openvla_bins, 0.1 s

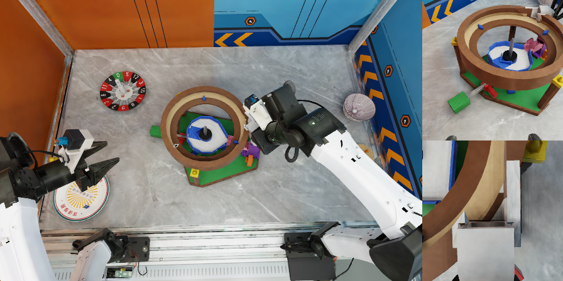R 139 -13 715, -24 5 97, 80 -56 23, 30. L -245 29 593, 70 -37 62, 64 71 -30, 49. Camera 837, 0 -36 -93

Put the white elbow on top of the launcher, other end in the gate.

128 129 129 128 128 128 0 128 128 128 128 128 128 136
